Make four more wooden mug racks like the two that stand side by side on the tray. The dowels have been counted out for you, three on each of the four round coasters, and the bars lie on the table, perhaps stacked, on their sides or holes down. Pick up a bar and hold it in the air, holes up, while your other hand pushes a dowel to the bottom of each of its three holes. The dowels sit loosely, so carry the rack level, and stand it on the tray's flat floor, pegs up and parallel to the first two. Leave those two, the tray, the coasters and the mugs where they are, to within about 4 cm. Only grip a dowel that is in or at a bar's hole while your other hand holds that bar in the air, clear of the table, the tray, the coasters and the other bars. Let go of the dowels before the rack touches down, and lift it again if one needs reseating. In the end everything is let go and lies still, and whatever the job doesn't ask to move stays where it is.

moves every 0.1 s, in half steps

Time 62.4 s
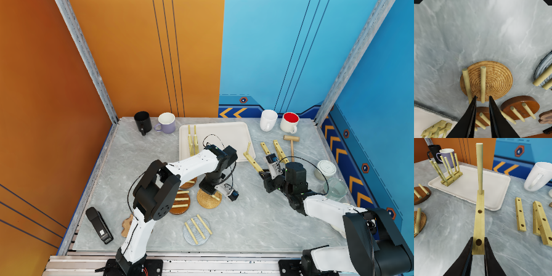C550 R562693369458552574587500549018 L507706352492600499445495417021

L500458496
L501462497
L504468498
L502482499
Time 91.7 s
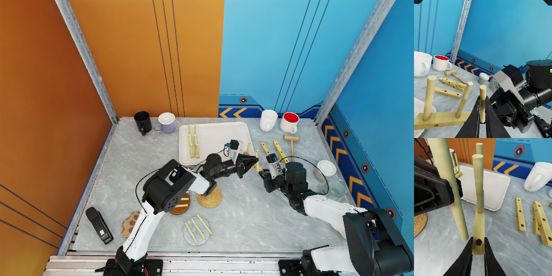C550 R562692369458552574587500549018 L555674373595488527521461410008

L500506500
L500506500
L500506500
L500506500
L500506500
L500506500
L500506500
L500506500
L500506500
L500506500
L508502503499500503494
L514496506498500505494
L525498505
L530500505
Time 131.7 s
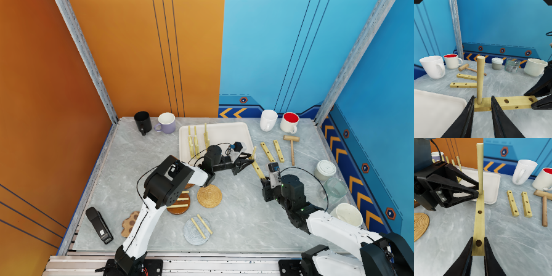C550 R563692360471551581594499534017 L552688382597507525525496403028

R500508496 L439470477515516517500
R499504498 L428452471521522525500
L426446463524526530500
L433466446522530536500
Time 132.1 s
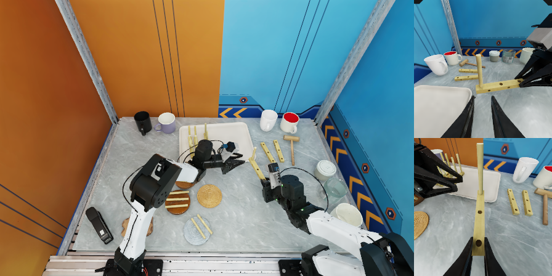C550 R563692359472552581594499534018 L542685380597516520520504402028

L436490431519534542500
L441514418516536546500
L441524409513534547500
L440526403513534547500
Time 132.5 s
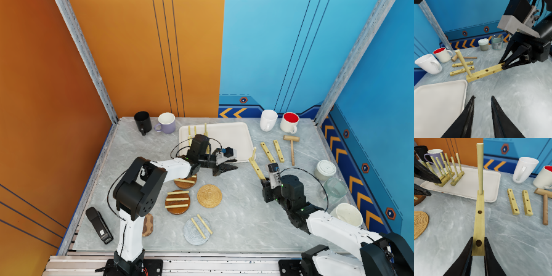C550 R563692359472552581594499534018 L535684372594533509504517402028

L437524402512534546500
L437520402512534546500
L437522402513532547500
L437520402514532546500
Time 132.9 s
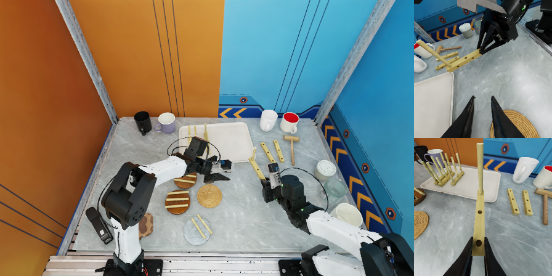C550 R563692359472552581594499534018 L527688361585553499486522404028

L437516402515532548500
L436516400515532548500
L434518399513532549500
L430520401513530547500
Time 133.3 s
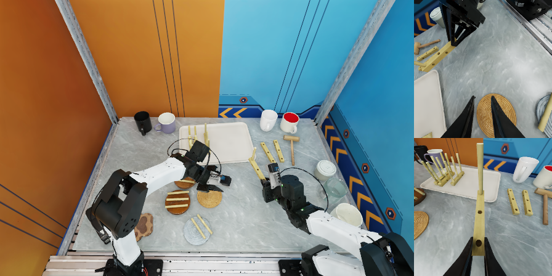C550 R563692359472552581594499534018 L519691347569572493464526410028

L429520403513530547500
L429518403513530547500
L431514407513530549500
L430514410513528549500
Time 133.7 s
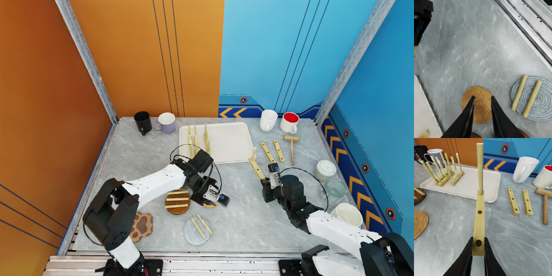C550 R563692359472552581594499534018 L512694334550586491446523419028

L428514415513528549500
L427518425512526550500
L428518433511524548500
L442512451507518537500
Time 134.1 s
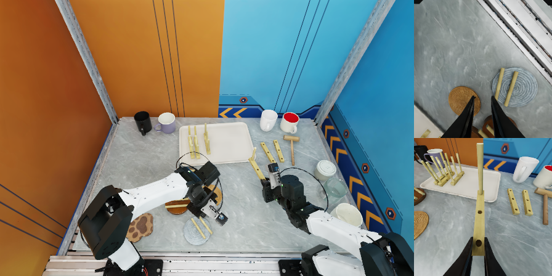C550 R563692359472552581594499534018 L506698325530595493432516429028

L445510458508516534500
L451506464507516532500
L453506463507516532500
L458502470504512525500
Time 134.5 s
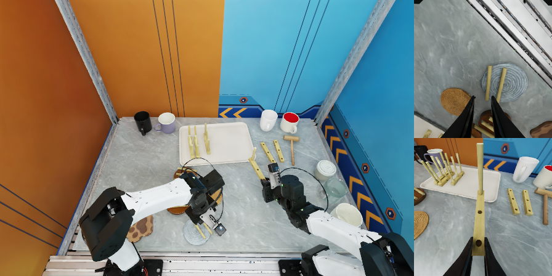C550 R563692359472552581594499534018 L502700321517598496425511435028

L460502473503510523500
L460502473502508521500
L462502470502510521500
L461504471500510522500
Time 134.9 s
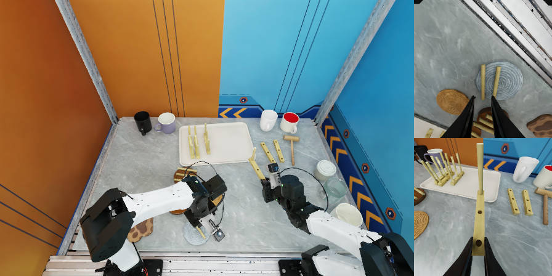C550 R563692359472552581594499534018 L500701319510600499421507439028

L462504472500510522500
L462504474500508522500
L465502475498506519500
L467500479495504516500
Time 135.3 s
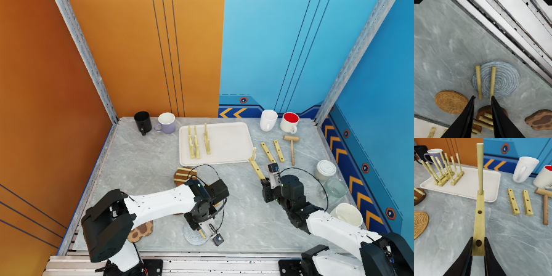C550 R563692359472552581594499534018 L499702318505600502419505442028

L469500482494502514500
L470500481493502513500
L473500482495502512500
L473498482494502510500
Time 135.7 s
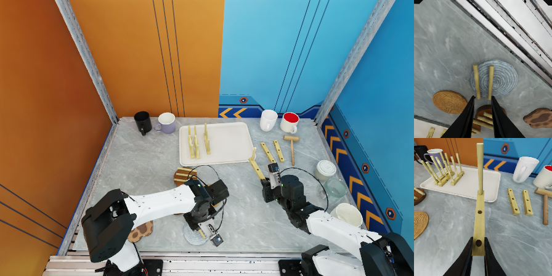C550 R563692359472552581594499534018 L498702318503600502419503442028

L476498483494502510500
L482498487495500507500
L491496491
L497496495
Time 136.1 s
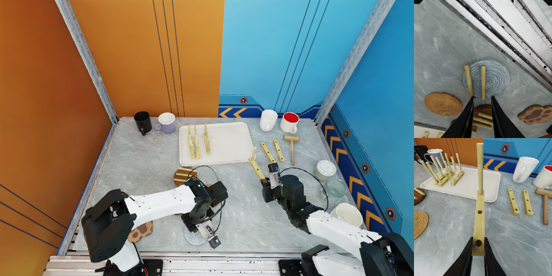C550 R563692359472552581594499534018 L495702316498600499418498442028

hold
L503496501
L504498503
L504498503
L504498503
L504498503
L504498503
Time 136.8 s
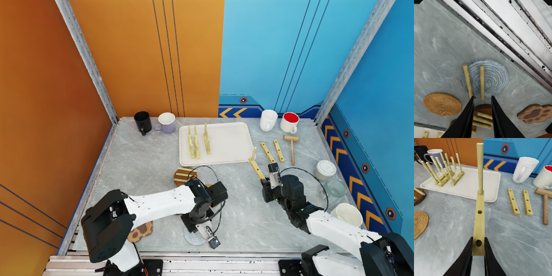C550 R563692359472552581594499534018 L495702316498600499418498442028

hold
hold
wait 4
L502516499
L500530500503498501500
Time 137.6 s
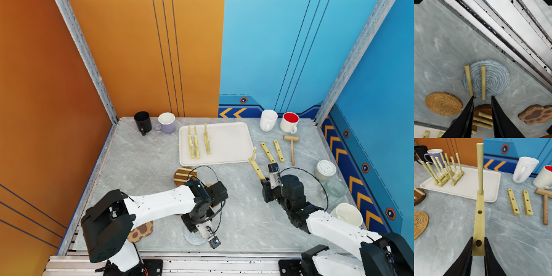C550 R563692359472552581594499534018 L495702316499600500418499442028

L497540499
L498534501
L500532504
L500532504
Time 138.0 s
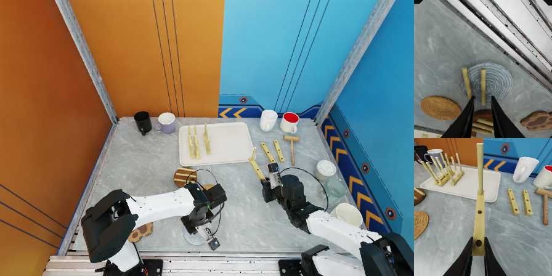C550 R563692359472552581594499534018 L495706316500600501418501442028

L496534502501498506500
L496534500501498506500
L496532500501496506500
L496532500501498506500
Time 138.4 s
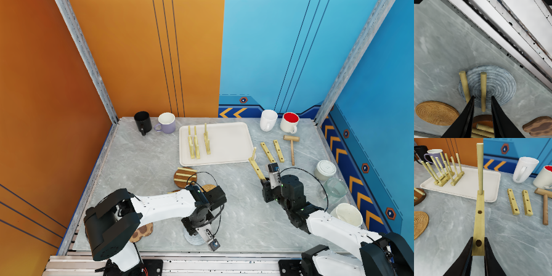C550 R563692359472552581594499534018 L495709316500600501419501442028

L495528503501498506500
L494522501501498506500
L494518501501498506500
L494516501501498506500
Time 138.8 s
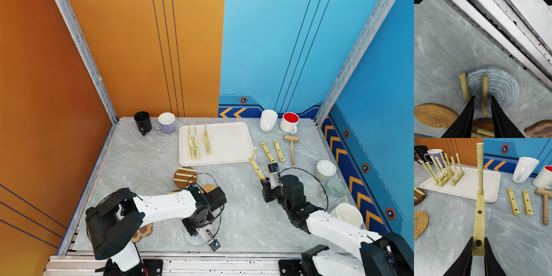C550 R563692359472552581594499534018 L496711316501600501419501441028

L491514500501498506500
L491514500499498507500
L490512498499500507500
L496508500
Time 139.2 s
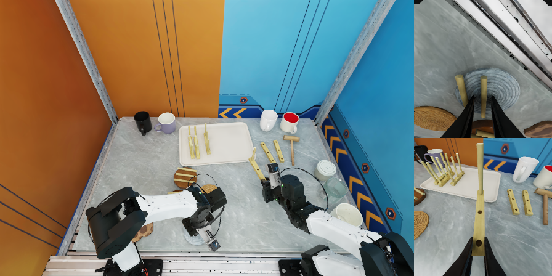C550 R563692359472552581594499534018 L495712316499600501419500441028

L497504499
L497504499
L497504499
L497504499499500503472
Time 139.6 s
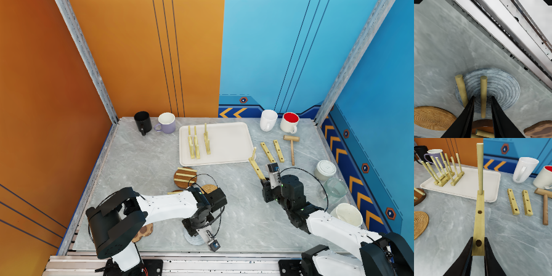C550 R563692359472552581594499534018 L494712316498600501419499441020

L497504499499500503472
L501504502500500500489
L507504505501500497494
L506504504501500497494
L506504504501500497494
L504504504
L504504504
L512478510495490485494
L517452516487480475494
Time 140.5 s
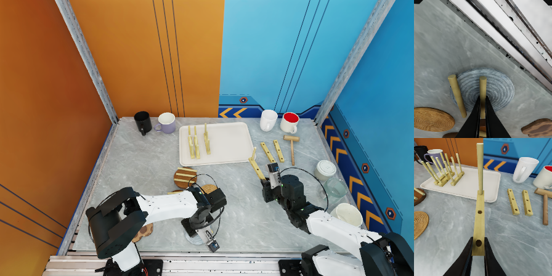C550 R563692359472552581594499534018 L494712316498600499420497440008

L532436529481474462494
L544422538479470454494
L555422544478470451494
L557430543476472452494
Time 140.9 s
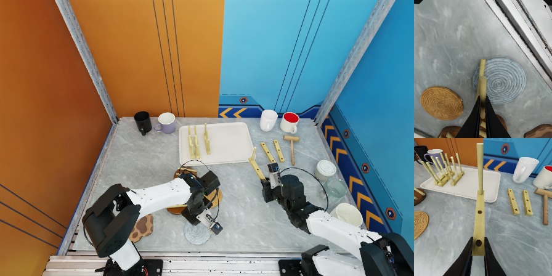C550 R563692359472552581594499534018 L497706322513599493430505429008

L560436544474472453494
L563442545471472452494
L564446546470472453494
L566442552472470449494
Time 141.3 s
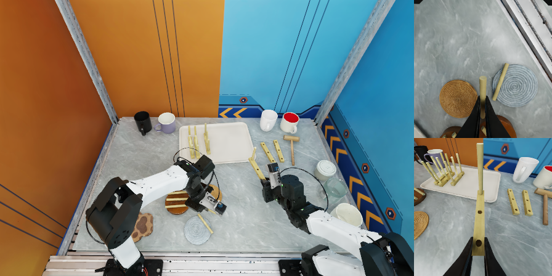C550 R563692359472552581594499534018 L505700332536592485446508416008

L570438555474470448494
L572434558476470447494
L571432561476470447494
L570430563477470445494
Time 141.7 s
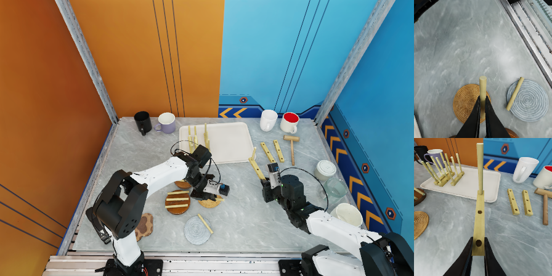C550 R563692359472552581594499534018 L512695340555582482462505408008

L569428566477470445494
L570424568478470444494
L571420570478470444494
L567418572481468445494
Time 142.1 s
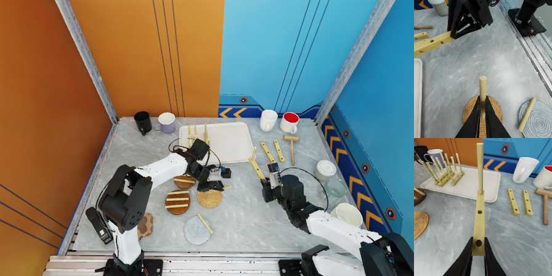C550 R563692359472552581594499534018 L519691348571569484477500403008

L567416576481468445494
L566414579481468445494
L562418579481470445494
L558420576481470445494
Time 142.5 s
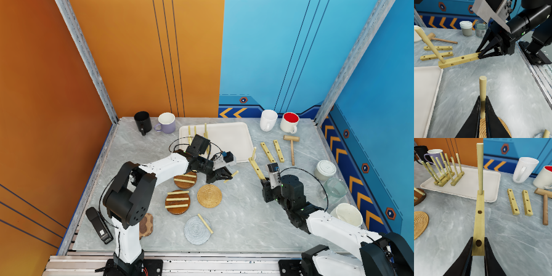C550 R563692359472552581594499534018 L529684359587549493497491400008

L555422573481470445494
L553424570482470446494
L551428562484470445494
L553432552487470446494
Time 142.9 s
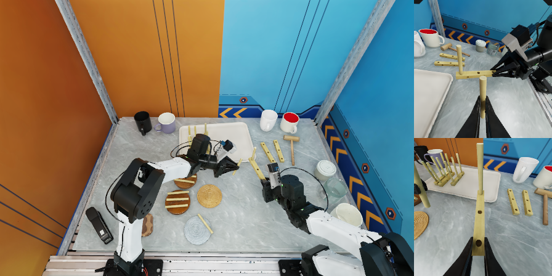C550 R563692359472552581594499534018 L536681369595531504512477403008

L549444540488468445494
L551448530491468446494
L548450525494468447494
L542448526498470452494
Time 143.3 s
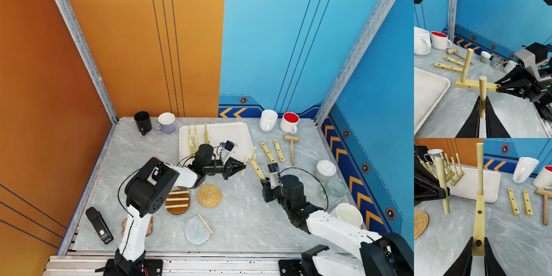C550 R563692359472552581594499534018 L543683371598517514520463409008

L527440522503476461494
L519440520506482468494
L515444517509486473494
L516456514509488478494
